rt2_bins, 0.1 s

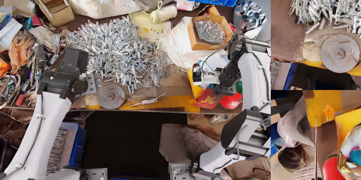R 287 -325 165, -13 3 -99, 95 -27 -13, 2. L 326 181 215, 40 6 -91, 12 -99 -1, 91. Camera 34 10 841, 39 -2 -92, -7 -100 0

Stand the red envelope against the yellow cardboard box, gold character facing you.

0 129 128 125 128 128 128 255 128 128 128 128 128 128 0
